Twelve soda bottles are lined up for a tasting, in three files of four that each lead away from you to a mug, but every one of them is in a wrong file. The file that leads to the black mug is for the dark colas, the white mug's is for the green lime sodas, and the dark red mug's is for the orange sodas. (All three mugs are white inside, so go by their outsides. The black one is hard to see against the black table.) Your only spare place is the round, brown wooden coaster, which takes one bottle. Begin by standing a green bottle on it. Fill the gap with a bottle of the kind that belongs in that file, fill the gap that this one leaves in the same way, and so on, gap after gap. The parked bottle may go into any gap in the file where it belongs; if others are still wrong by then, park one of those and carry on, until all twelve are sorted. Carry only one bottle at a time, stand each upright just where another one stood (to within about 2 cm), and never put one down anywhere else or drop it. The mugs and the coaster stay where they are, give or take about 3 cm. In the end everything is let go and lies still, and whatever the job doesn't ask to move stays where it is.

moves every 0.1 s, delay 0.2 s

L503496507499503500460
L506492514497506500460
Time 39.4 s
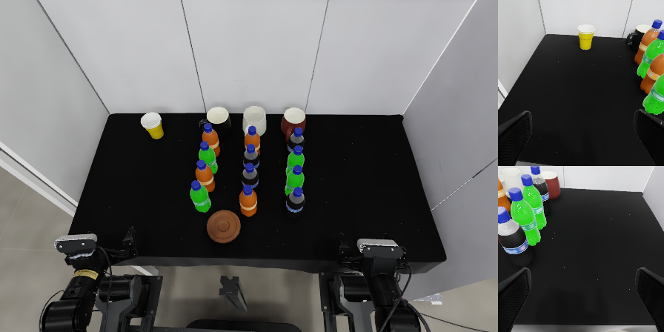C559 R571683310505548587600495497099 L411680314493549587600499508099

L514487528495512500468
L522480539495517500487
L533480549495520501500
L540482554494521501500
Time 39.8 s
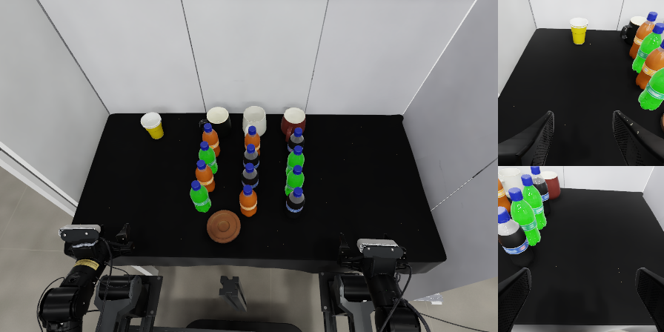C559 R571683310505548587600495497099 L415680320503556583600499497052

L548488553495522502500
L554493550495522501500
L558499544496519501500
L559504540496518502500
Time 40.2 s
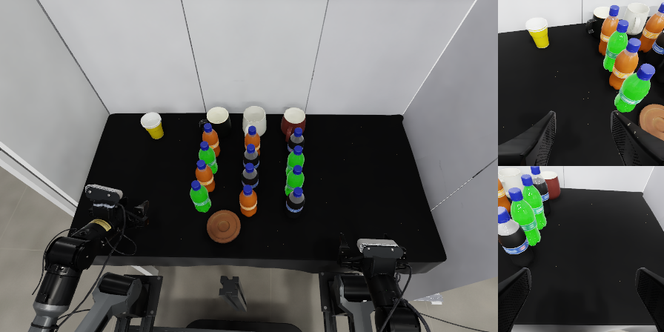C559 R571683310505548587600495497099 L429678337521565573596500472052

L560508532497517501500
L558510527498515501500
L548508520499512500500
L539505515499509500500
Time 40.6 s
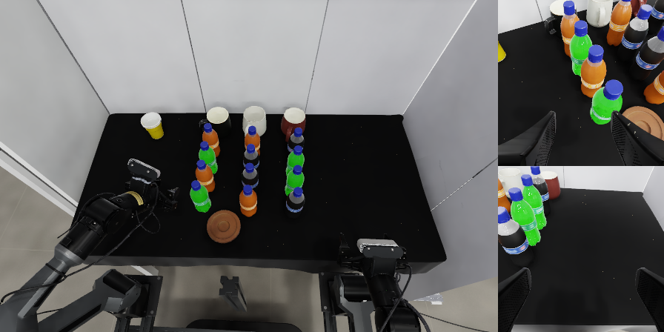C559 R571683310505548587600495497099 L448683347532571562588501453052

L524501509500505499500
L514496505502503498500
L507493504502501498500
L505493503
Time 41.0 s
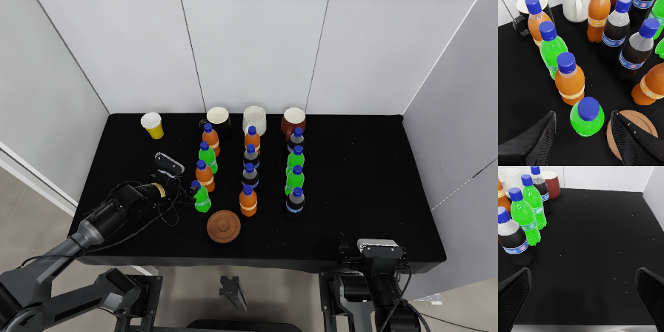C559 R571683310505548587600495497099 L456687350536574557585501447052

L505494503
L505494503
L504495502
L503497501
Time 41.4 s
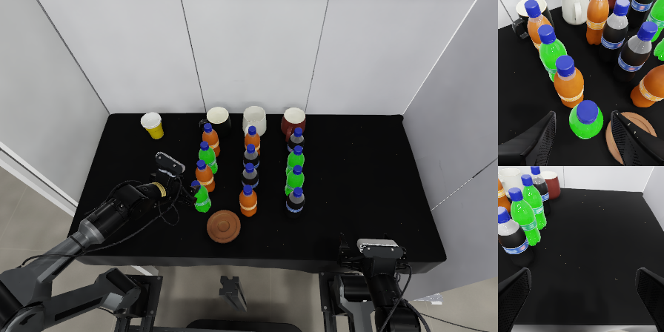C559 R571683310505548587600495497099 L457686351536573558584501447052

L502498501
hold
hold
hold
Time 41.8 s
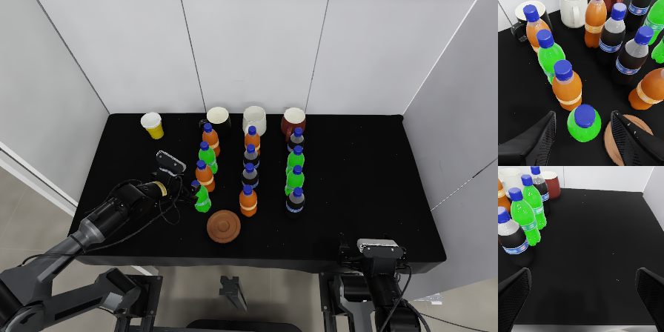C559 R571683310505548587600495497099 L458685351537572558584500446052

hold
L503512503
L506523507
L507530507500501501500
L506532505
L503521502499501501484
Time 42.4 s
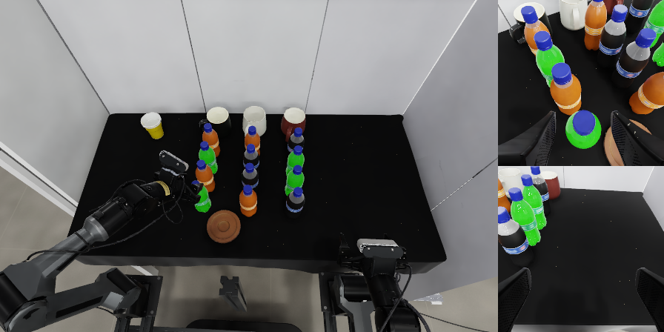C559 R571683310505548587600495497099 L460689354537572559584500446052

L500512500499501501484
L498507499499500501492
L497506498
L497506498
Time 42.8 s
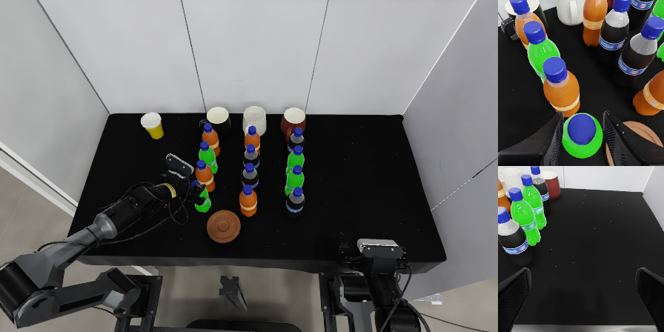C559 R571683310505548587600495497099 L461693355538572559584500446036

L497506498
L497505498
L498504499
L499499499500500500476
L499495500500500500476
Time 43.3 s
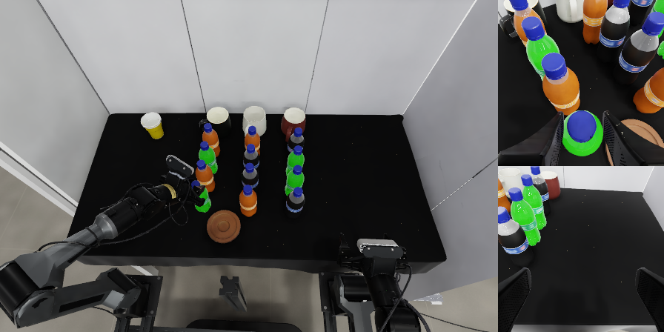C559 R571683310505548587600495497099 L461694354537573558584500446036

L501481499501501500483
L502467498501502499484
L509460492502504499484
L517454488504507497490
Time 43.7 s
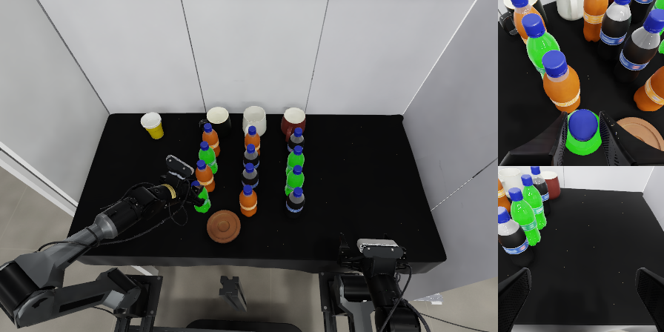C559 R571683310505548587600495497099 L460694353535575556584501446028

L526464480505511496490
L531475474504514496490
L534488469503516496490
L535494468503516497490
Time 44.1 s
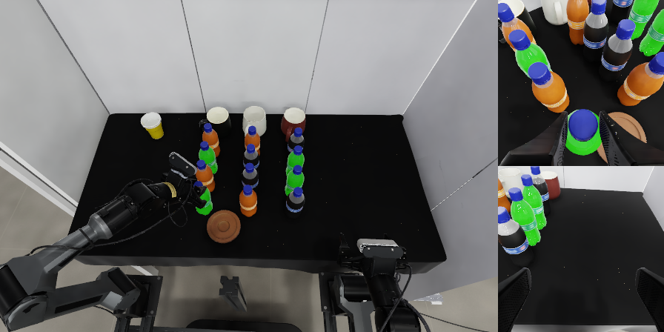C559 R571683310505548587600495497099 L467687347542575552577501436028

L531499472503514497490
L527500478503512496490
L518495489503507495490
L512491497503504496490
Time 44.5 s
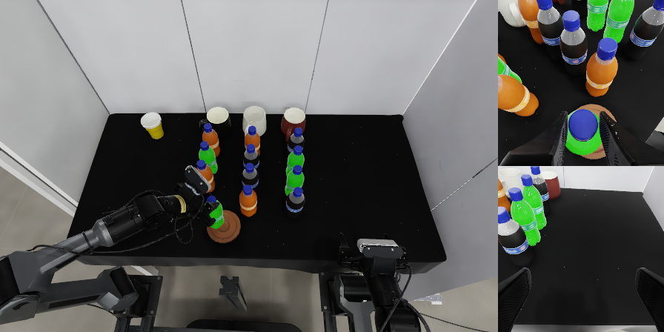C559 R571683310505548587600495497099 L476690336549575543565501424028

L508488501503502496490
L507488502503501496490
L507487502503501496490
L507487502503501496490
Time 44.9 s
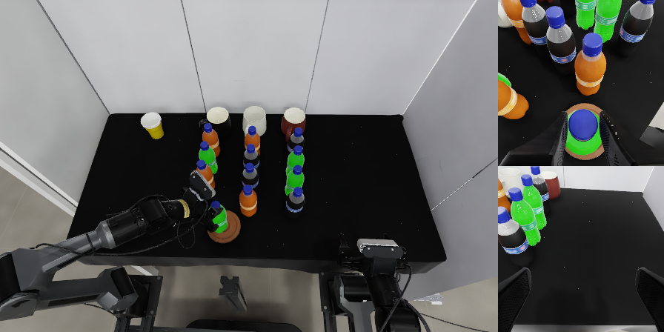C559 R571683310505548587600495497099 L477691335550576542564501423028

L506488502503501496490
L504489502503500497490
L503492501502500497490
L501494501
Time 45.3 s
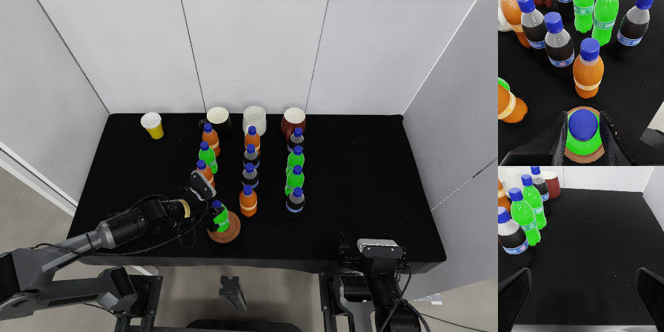C559 R571683310505548587600495497099 L478689335552574543563500422028

L500496501
L499498500
hold
hold
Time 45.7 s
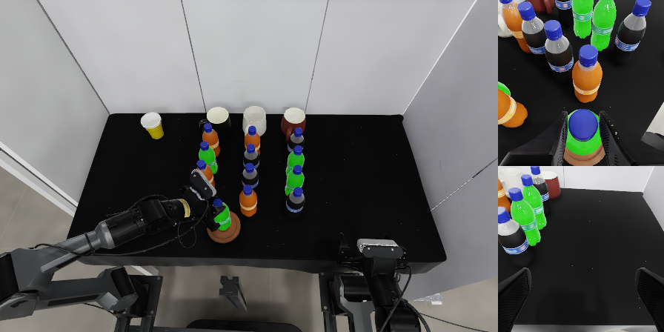C559 R571683310505548587600495497099 L479688336553572544563501422028

hold
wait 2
L499511500
L498522499
L498523499
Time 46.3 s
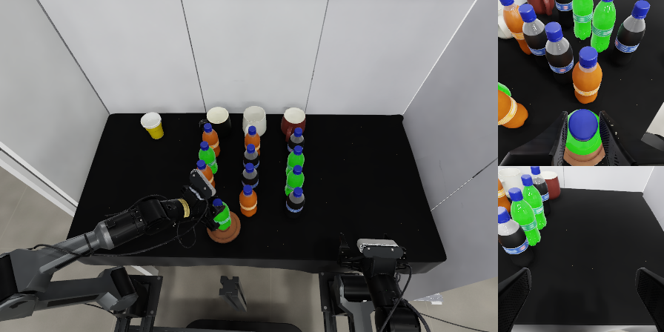C559 R571683310505548587600495497099 L479688336554572544563500422028

L497519499498500502490
L498512499499500502524
L499508499499500502524
L507497507499500502516
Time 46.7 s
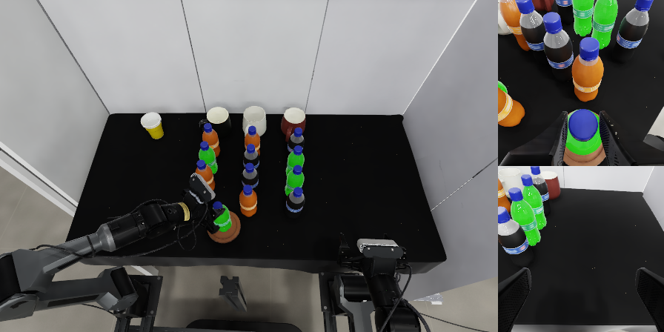C559 R571683310505548587600495497099 L478692336555571545563500423035

L513489514498499504500
L522482530498497505500
L527484542496496506500
L529498552495495506500
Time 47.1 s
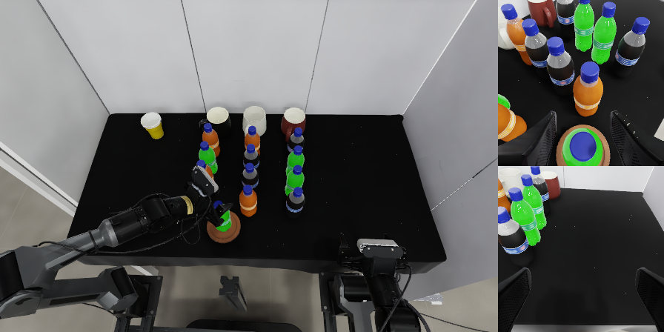C559 R571683310505548587600495497099 L485683341557567548564500423051

L528512557495494506500
L522524548495495507500
L516530538494496507500
L508526519495498506500
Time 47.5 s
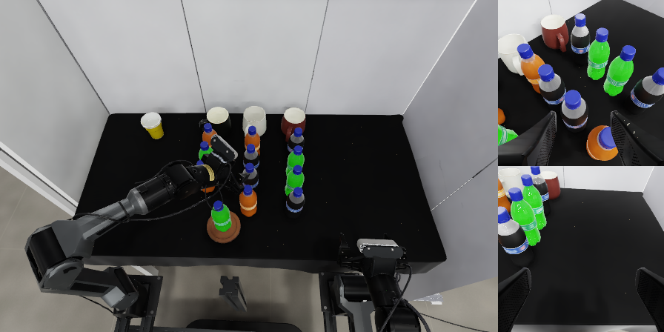C559 R571683310505548587600495497099 L495679361553567552570500428051

L501522506495499506500
L498518498495500505500
L497517497496500505500
L497518497496500505500
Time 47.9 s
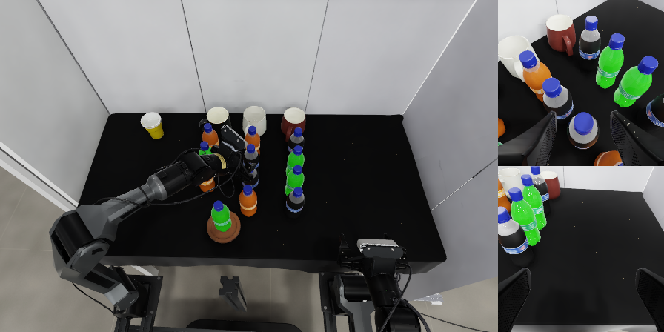C559 R571683310505548587600495497099 L498681367552568552571500429051

L496518497495500505500
L496516497496500505500
L497512497497500504500
L498507498
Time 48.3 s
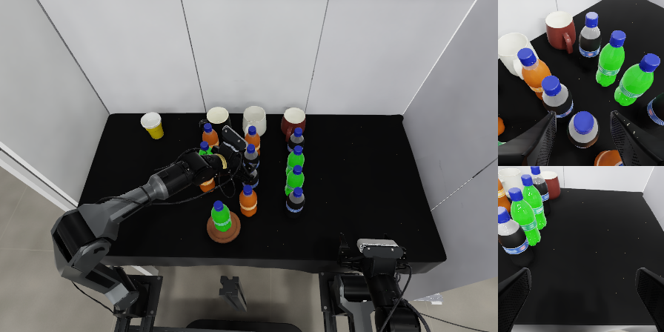C559 R571683310505548587600495497099 L498684367550571550571500430051

L499504499
L500502499
L500502499
hold
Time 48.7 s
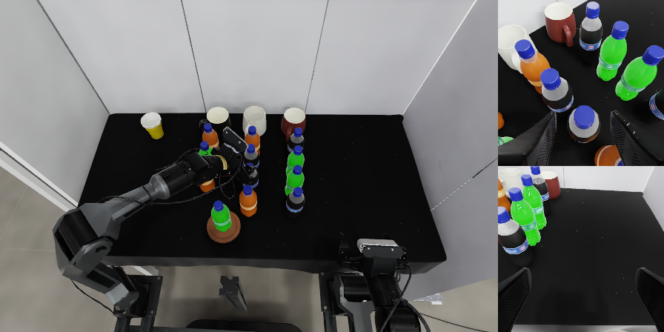C559 R571683310505548587600495497099 L497685366549572549571500430051

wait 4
L504511503
L507522506
L509527508
L510524508
L507512507501500498485
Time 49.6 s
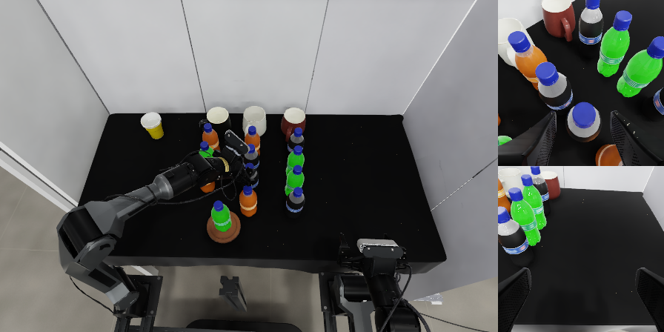C559 R571683310505548587600495497099 L498692367547574548570501429051

L505502505501500498485
L502499503501500498492
L501498503
L501497503
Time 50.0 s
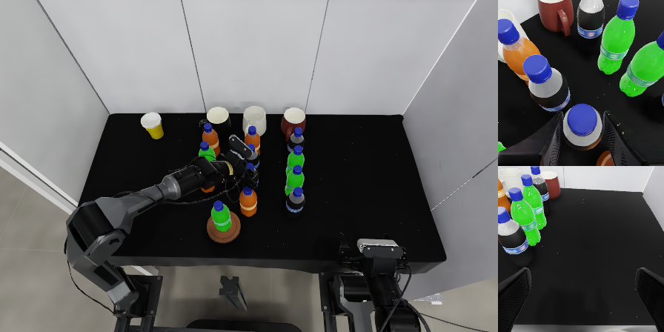C559 R571683310505548587600495497099 L500696368547574548570501429036

L501497503
L500497502
L500498502
hold
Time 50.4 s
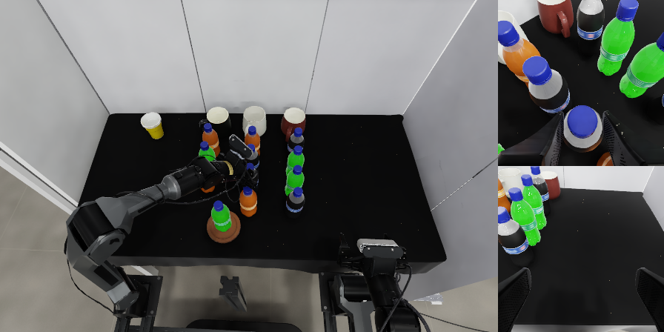C559 R571683310505548587600495497099 L500696368548573548570500429036

L500495500500500500476
L500492500500500500476
L496478499500500500484
L492463498500499500484
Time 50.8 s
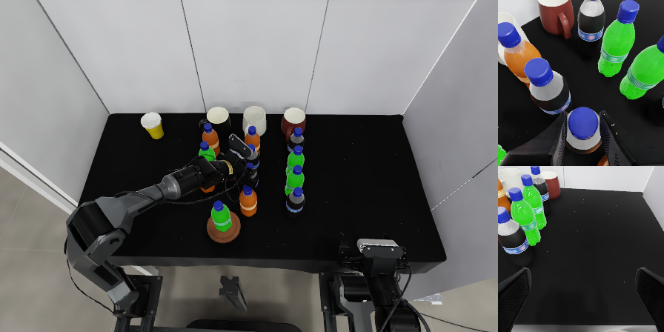C559 R571683310505548587600495497099 L500695369549573549570500429029

L480458494501497500484
L472454491502496498490
L459461486503495497490
L448472481503494497490
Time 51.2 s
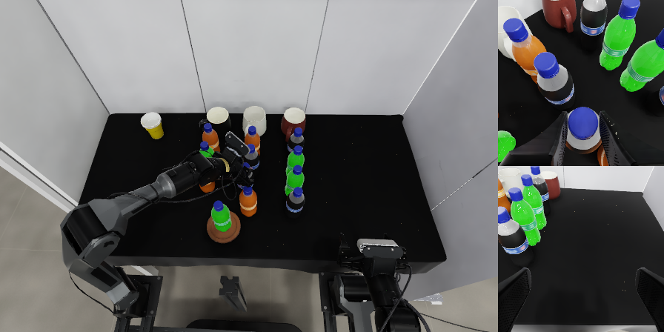C559 R571683310505548587600495497099 L495689366545576547572501430029

L441488477502492498490
L440496476502491499490
L446503480503491498490
L451507485503490497490
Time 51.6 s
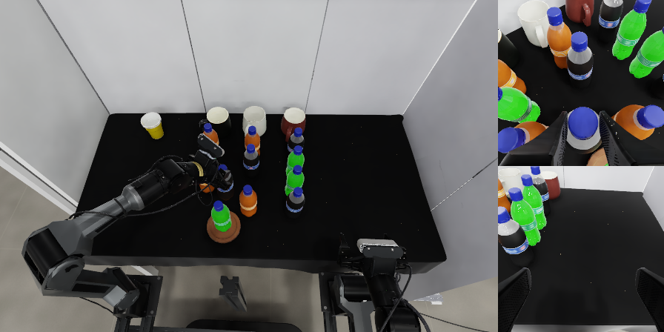C559 R571683310505548587600495497099 L475686358541576550577501436029

L465509493505492496490
L477509499506493496490
L490500504506496496490
L498491506506498496490
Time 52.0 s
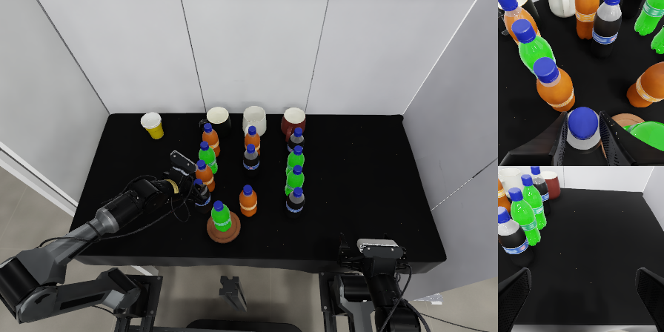C559 R571683310505548587600495497099 L461694352536577553583501444029

L502486506505499496490
L502486505505500497490
L502486505505500497490
L502486505505500497490
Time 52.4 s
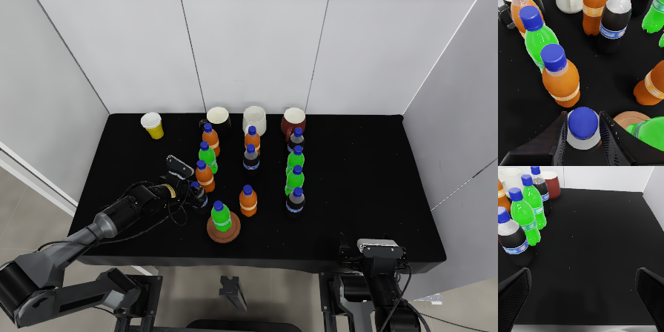C559 R571683310505548587600495497099 L459695353535576555584500445029

L502489504504500497490
L502492503503500498490
L502495502
L501497501
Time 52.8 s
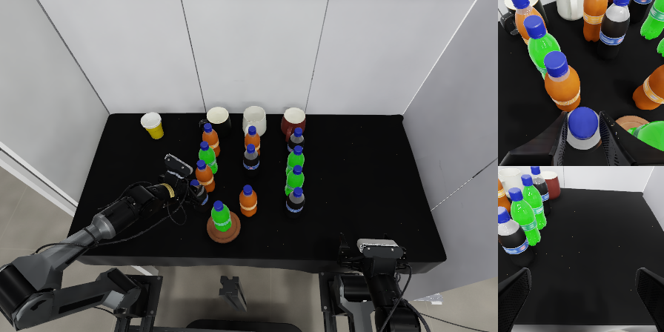C559 R571683310505548587600495497099 L460693354537573557584500445028

L501497501
L501498501
L501498501
L501498501
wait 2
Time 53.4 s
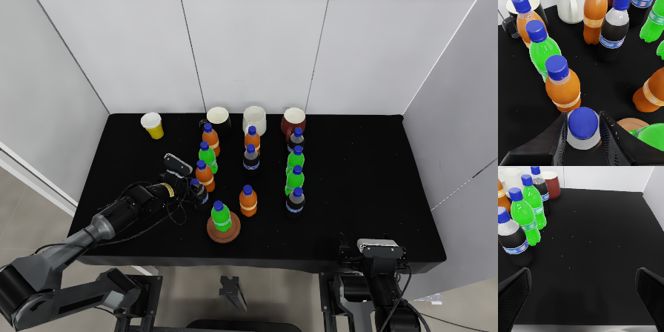C559 R571683310505548587600495497099 L460692354537572558584501445028

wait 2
L499508498
L499517497
L498519496
L497519496498500501490
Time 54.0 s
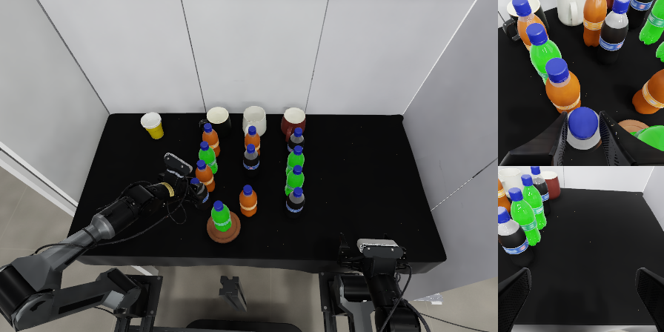C559 R571683310505548587600495497099 L460692354538571559584500445028

L498513497497500502524
L498509498498500502524
L502496504498500502516
L505486509496500502500
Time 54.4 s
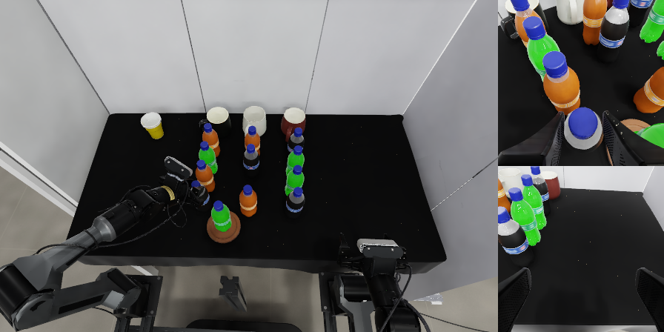C559 R571683310505548587600495497099 L460694354539570560584500445049

L514484513495501503500
L520490514494503505500
L534498510493506506500
L546503507493510506500
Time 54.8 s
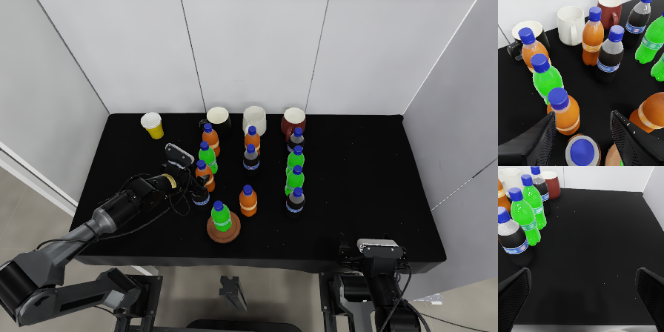C559 R571683310505548587600495497099 L466682361541567562583500444051

L558508503493512506500
L565512501494513506500
L570517498494514506500
L572520497494514506500
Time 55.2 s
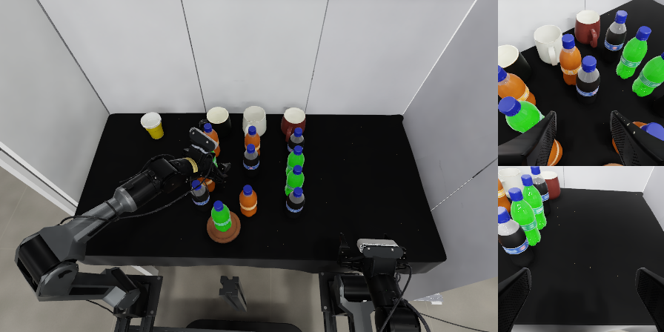C559 R571683310505548587600495497099 L486677365549567556576500434051

L572522496495513507500
L571524494495512507500
L565526493495511506500
L559528493495510507500
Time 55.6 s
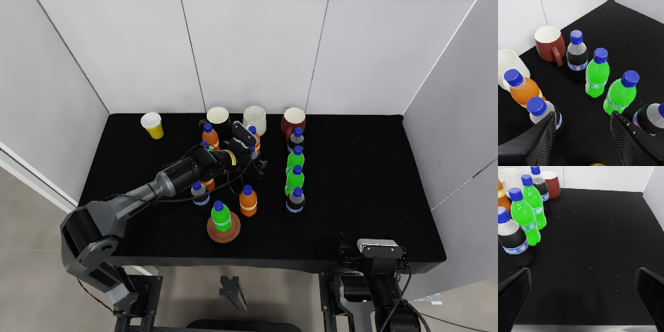C559 R571683310505548587600495497099 L512677366556567548565500424051

L547528493495508507500
L539527492495506507500
L521524492496504507500
L507522493496502506500
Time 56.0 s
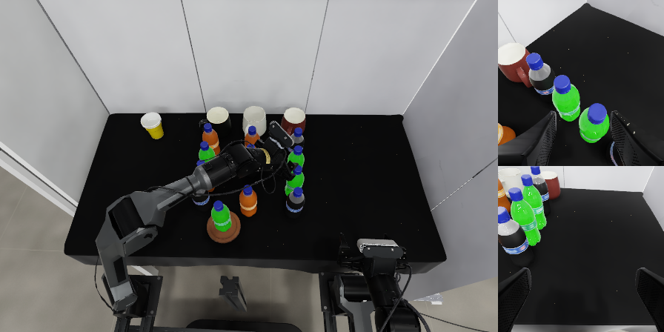C559 R571683310505548587600495497099 L532680366560568543558500418051

L498521494496501506500
L496520495496501506500
L496520495496501506500
L496521495496500506500
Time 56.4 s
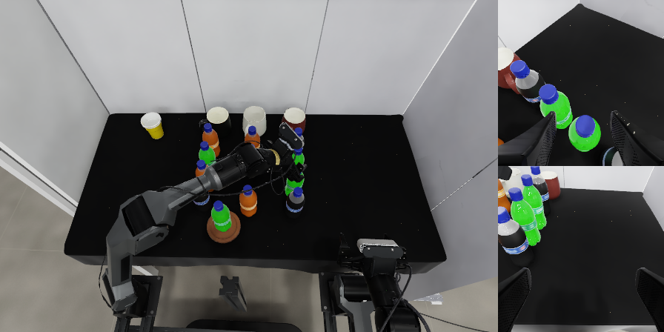C559 R571683310505548587600495497099 L535681366560568542557500418051

L496518496496500505500
L497514496497500504500
L497510497498500503500
L499506498
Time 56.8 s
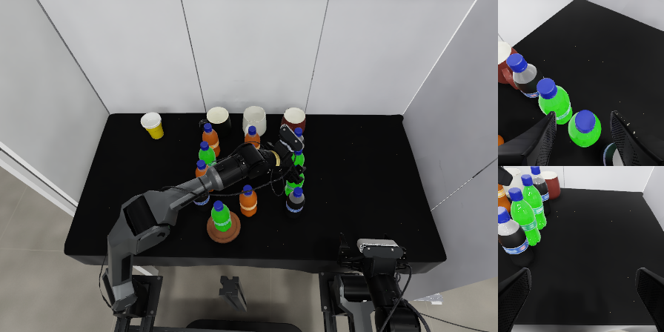C559 R571683310505548587600495497099 L534684365558571540556501417051

L500503499
hold
hold
hold
